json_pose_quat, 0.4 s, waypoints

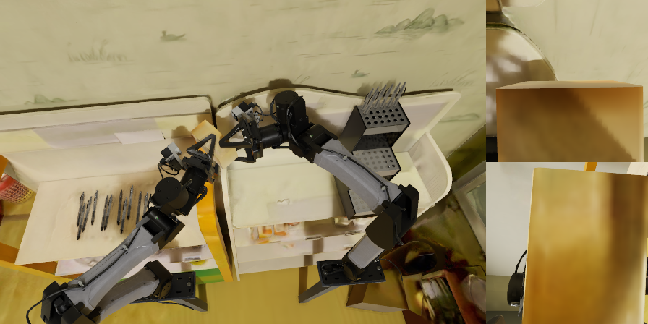R 259 65 392, -19 98 -12, 18 -8 -98, 84. L 283 98 383, 85 -49 16, -13 9 99, 60. Camera -139 44 976, 52 -3 -85, -8 -100 -2
{"right": {"position": [0.259, 0.065, 0.392], "rotation": [0.664, -0.736, -0.130, 0.008], "gripper": 0.084}, "left": {"position": [0.283, 0.098, 0.383], "rotation": [0.662, 0.559, 0.329, 0.375], "gripper": 0.060}}

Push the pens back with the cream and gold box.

{"right": {"position": [0.272, 0.028, 0.398], "rotation": [0.657, -0.745, -0.113, 0.010]}, "left": {"position": [0.264, 0.152, 0.372], "rotation": [0.633, 0.569, 0.363, 0.378], "gripper": 0.020}}
